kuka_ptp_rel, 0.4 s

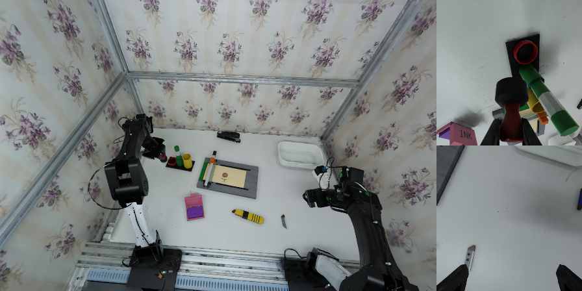R joints -17 62 52 -54 -15 -28, 254 -330 165, 48 13 -87, 26 -97 1, 88. L joints 14 116 107 -74 15 -59, 412 364 153, 18 -23 -95, 93 -28 25, 23. Camera -127 58 889, 65 4 -76, 7 -100 1

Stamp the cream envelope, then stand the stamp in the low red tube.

R: PTP_REL {A1 0.00, A2 0.00, A3 0.00, A4 0.10, A5 -0.11, A6 0.00}
R: GRIP(88.4)
L: PTP_REL {A1 0.57, A2 8.41, A3 7.27, A4 -0.39, A5 3.20, A6 -14.53}
L: GRIP(11.8)
